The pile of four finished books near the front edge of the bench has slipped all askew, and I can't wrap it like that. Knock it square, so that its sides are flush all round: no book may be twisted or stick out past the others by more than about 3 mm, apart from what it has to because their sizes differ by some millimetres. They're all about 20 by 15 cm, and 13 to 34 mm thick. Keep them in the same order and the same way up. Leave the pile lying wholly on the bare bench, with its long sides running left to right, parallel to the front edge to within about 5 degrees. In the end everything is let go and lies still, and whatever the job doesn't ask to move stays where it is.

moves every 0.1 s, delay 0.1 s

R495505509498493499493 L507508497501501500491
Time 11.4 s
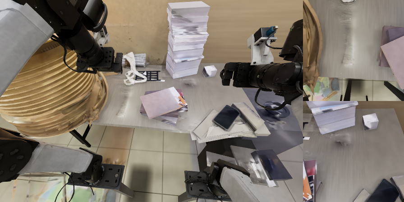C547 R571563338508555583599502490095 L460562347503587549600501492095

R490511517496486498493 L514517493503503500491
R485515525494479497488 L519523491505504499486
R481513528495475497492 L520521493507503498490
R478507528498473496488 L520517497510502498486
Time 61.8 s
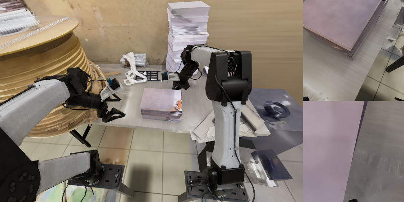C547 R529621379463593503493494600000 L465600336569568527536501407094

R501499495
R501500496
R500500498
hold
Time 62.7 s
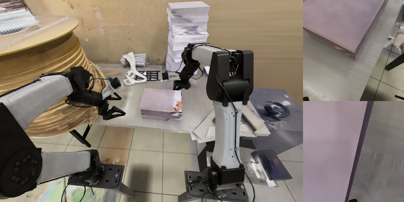C547 R530618378464593502495496600000 L465605342570569519530497405094

R514508511498503505500 L504514524504516502500
R524512508498504508514 L505514529504517502500
R532514506498504510506 L505518527502517502500
R528514505499503510500 L504515516502513502500
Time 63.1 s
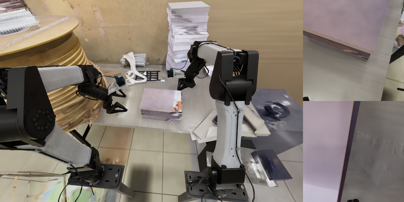C547 R539617378461592502502499600008 L466610351571570510515499401094

R528516500499502512500 L504514514501513503500
R527519497499502513505 L504516514500513504500
R517518498500500512505 L503514511499511503500
R507516495502501511512 L503516508498511503500
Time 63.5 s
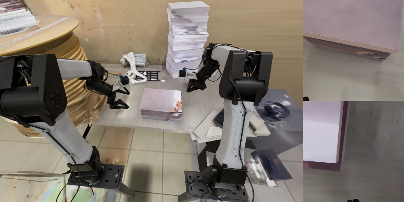C547 R551620375454589502509503600004 L468614359570571505503504400094

R499515493503501511510 L503517506497511504500
R494514482504502511530 L505518509497511505500
R493504480509503510525 L506520508496511505500
R494498478513503509540 L505519503496510505500
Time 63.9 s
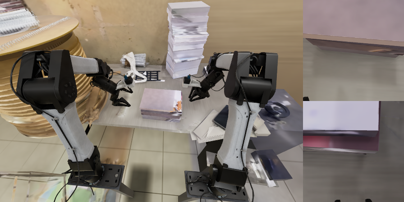C547 R550627363447585496512513598038 L470618365567574499492505400094

R497496480514504507529 L504518501496508505500
R498498493513503506516 L503514496496506504500
R497502495512502505521 L503514495495504505496
R497505495511502505520 L504514495495504505500
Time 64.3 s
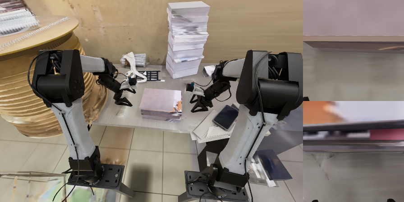C547 R549627353444583502517509598075 L472622368564577495486505401093

R496506496510501504514 L506516494496503506500
R496504504510500503500 L507517493496502506500
R490504516510499500500 L511517492496500507500
R484505518508499498500 L515518491496499507500
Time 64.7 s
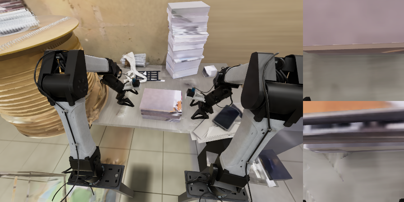C547 R549629348443582505519507598089 L475624368560580494481506402091

R479505518507500497500 L517518490495498508500
R477505517506500495500 L518516489496498508500
R482504517505501494500 L514513490496497508500
R487503518505502493500 L511511490497496508500
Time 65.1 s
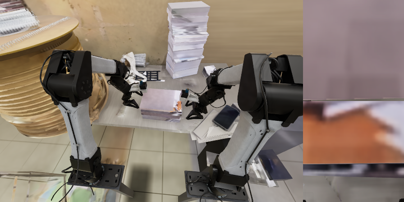C547 R541631349446584504516506598089 L482628367555583493480505402091

R490502517505502494500 L508508490497496508500
R491501516505502494500 L506506489498497507500
R494500515505502496500 L502503491498497505500
R494500514505501497500 L503501491498498504500
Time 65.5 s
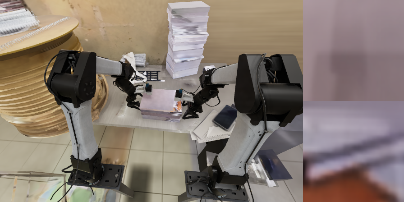C547 R538631350451587504518506598089 L485630366549587493482502402091

R494501514505501497500 L506499490498498503500
R493500515506500497500 L508499490498499502500
R491500515506500498500 L511498490
R491499515506500498500 L514497489499500500500
